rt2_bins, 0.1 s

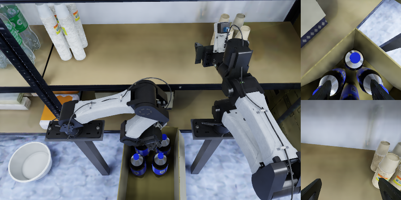R 243 -225 799, 96 17 -20, 18 -98 0, 92. L 71 -34 373, 40 -45 -80, -75 -67 0, 63. Camera -336 -18 1331, 54 1 -84, -1 -100 -1

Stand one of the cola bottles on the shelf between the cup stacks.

0 128 128 128 128 128 128 0 128 126 126 128 128 128 82
